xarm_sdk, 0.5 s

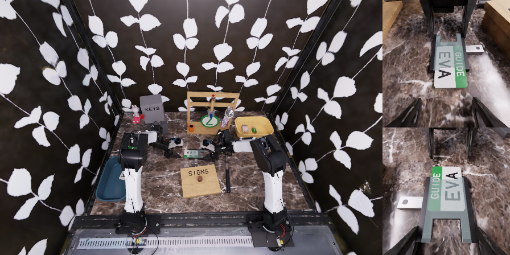R 376 -21 13, 6 82 -57, 100 -7 0, 69. L 391 127 19, -2 -82 -57, -100 6 -5, 69. Camera -131 74 873, 64 -2 -77, -1 -100 1
right.set_servo_cartesian([376.1, -21.4, 13.3, 179.6, -54.9, 86.5])
right.set_gripper_position(625)
left.set_servo_cartesian([390.5, 127.0, 19.4, -175.4, -54.8, -97.2])
left.set_gripper_position(621)

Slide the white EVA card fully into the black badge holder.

right.set_gripper_position(527)
left.set_servo_cartesian([385.5, 123.4, 13.0, -179.2, -57.3, -94.5])
left.set_gripper_position(627)
